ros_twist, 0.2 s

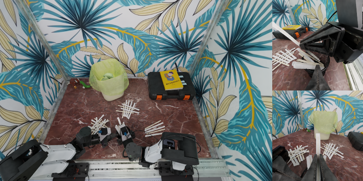R 201 13 154, 91 41 -5, 41 -91 4, 7. L 165 45 106, 25 -94 -21, -97 -25 -3, 0. Camera -95 -62 877, 62 -2 -79, -2 -100 1

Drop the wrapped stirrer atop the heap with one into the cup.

right_twist: {linear: {x: -0.015, y: -0.006, z: -0.025}, angular: {x: 0.00, y: 0.00, z: 0.00}}
right_gripper: {position: 0.000}
left_twist: {linear: {x: 0.000, y: 0.000, z: 0.000}, angular: {x: 0.00, y: 0.00, z: 0.00}}
left_gripper: {position: 0.000}
